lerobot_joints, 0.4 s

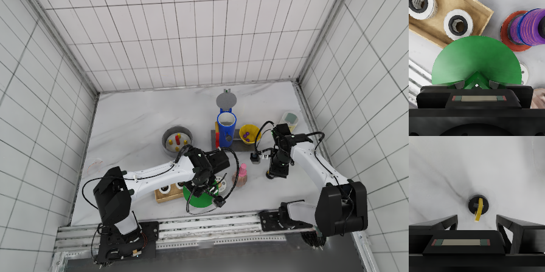R joints 5 73 46 -61 0 -68, 196 -288 69, 3 0 -100, -96 29 -3, 60. L joints -65 99 76 -68 0 74, 130 26 101, 0 1 -100, 65 -76 -1, 39. Camera -121 13 933, 50 -2 -86, -7 -100 -2
{"right_j1.pos": 4.8, "right_j2.pos": 72.8, "right_j3.pos": 46.1, "right_j4.pos": -61.2, "right_j5.pos": 0.3, "right_j6.pos": -68.2, "right_grip.pos": 63, "left_j1.pos": -65.1, "left_j2.pos": 98.7, "left_j3.pos": 76.4, "left_j4.pos": -68.4, "left_j5.pos": -0.5, "left_j6.pos": 74.3, "left_grip.pos": 41}

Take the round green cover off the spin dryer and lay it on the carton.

{"right_j1.pos": 4.8, "right_j2.pos": 72.8, "right_j3.pos": 46.1, "right_j4.pos": -61.2, "right_j5.pos": 0.3, "right_j6.pos": -68.2, "right_grip.pos": 63, "left_j1.pos": -48.2, "left_j2.pos": 84.0, "left_j3.pos": 61.2, "left_j4.pos": -66.8, "left_j5.pos": -0.2, "left_j6.pos": 81.0, "left_grip.pos": 24}
